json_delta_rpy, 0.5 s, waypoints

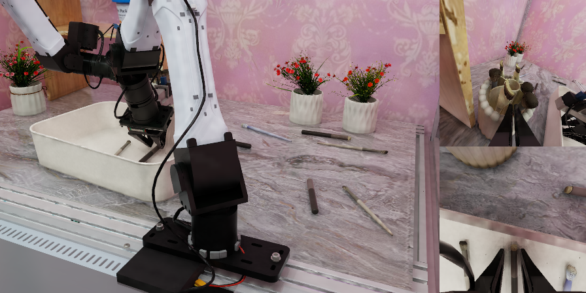R 301 -22 21, 44 5 -90, 11 -99 -1, 26. L 468 96 132, 42 -89 -16, -84 -45 30, 4. Camera -438 -509 378, 84 38 -39, 41 -91 0

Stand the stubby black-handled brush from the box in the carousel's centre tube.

{"right": {"position": {"x": -2.5, "y": -3.7, "z": -6.4}, "rotation": {"roll": -0.2, "pitch": 0.4, "yaw": 0.5}, "grip": 0.02}, "left": {"position": {"x": -2.2, "y": 0.3, "z": -13.7}, "rotation": {"roll": 0.5, "pitch": 2.9, "yaw": 0.0}, "grip": 0.05}}
